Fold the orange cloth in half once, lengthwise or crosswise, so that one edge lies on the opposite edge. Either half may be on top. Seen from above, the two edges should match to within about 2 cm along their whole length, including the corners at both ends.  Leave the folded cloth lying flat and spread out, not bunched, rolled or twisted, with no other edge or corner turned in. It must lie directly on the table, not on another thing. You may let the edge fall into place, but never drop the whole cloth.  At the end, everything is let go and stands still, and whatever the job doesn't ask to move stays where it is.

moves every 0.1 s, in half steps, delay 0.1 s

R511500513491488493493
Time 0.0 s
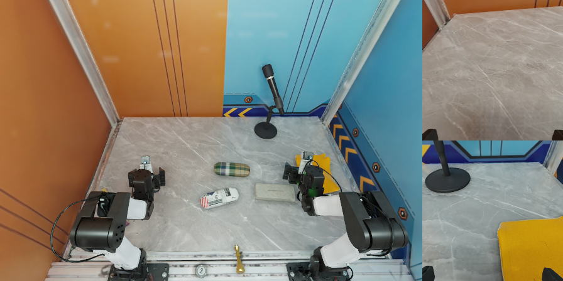C549 R592699387515538592599496486094 L430703383480539590598514516093

R520500525483476485493
R527498536476466478490
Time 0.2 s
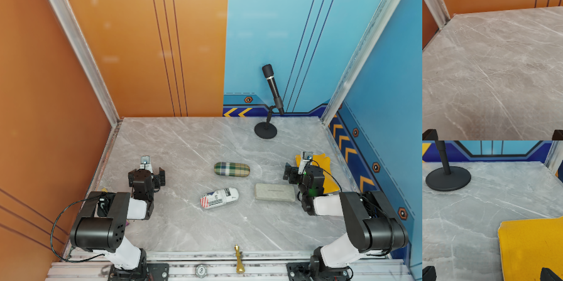C549 R593699387513539591599495488089 L430703383480539590598514516093

R523496542472458474493
R513508537468450472490
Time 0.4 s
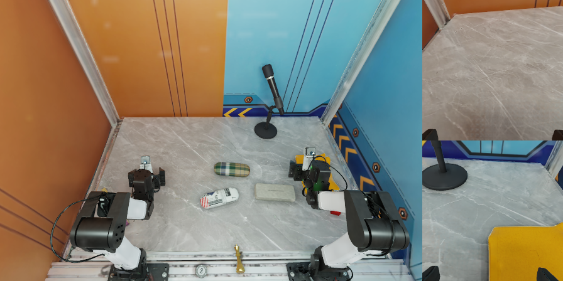C549 R597697391511542590599490493083 L430703383480539590598514516093

R510520529462448473493
R510526523460448473490
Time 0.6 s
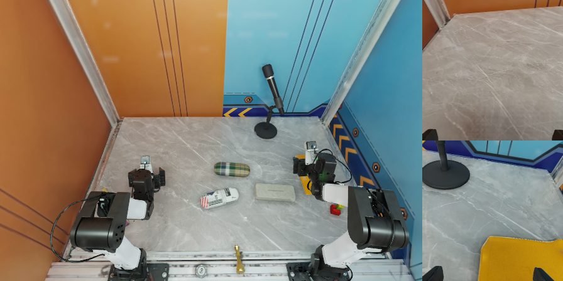C549 R600696395505546588598483503077 L430703383480539590598514516093

R507526519460448473493
R507526517460448475490
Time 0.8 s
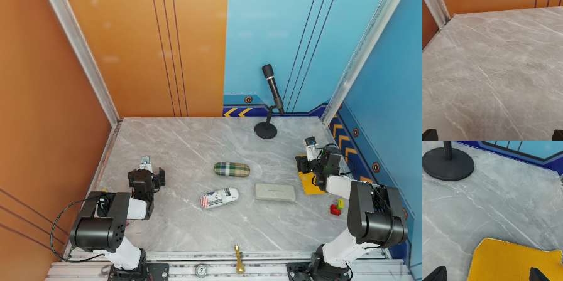C549 R602696398499553585596477515070 L430703383480539590598514516093

R507526514460448475493
R509528509460450475489
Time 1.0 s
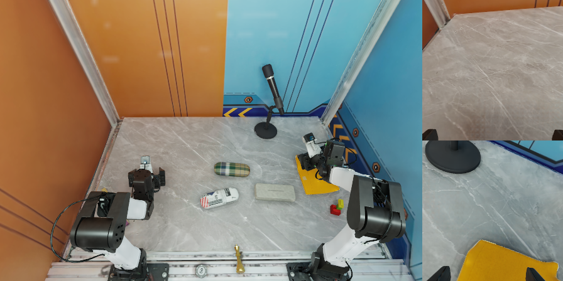C549 R604697401494560580592472528064 L430703383480539590598514516093

R508528505460450475493
R508530501460450475490
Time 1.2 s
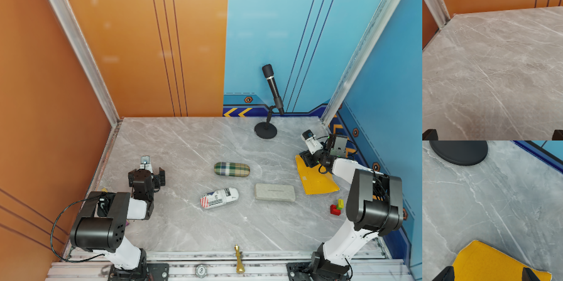C549 R606697404491566574586468539057 L430703383480539590598514516093

R510530499460450477493
R510530497460452477489
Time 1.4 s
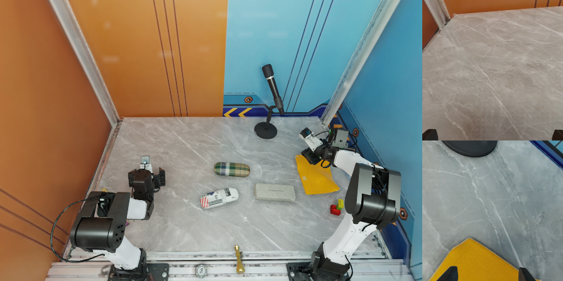C549 R607698406488572568579465551051 L430703383480539590598514516093

R510530493458452477493
R507532491458452477490
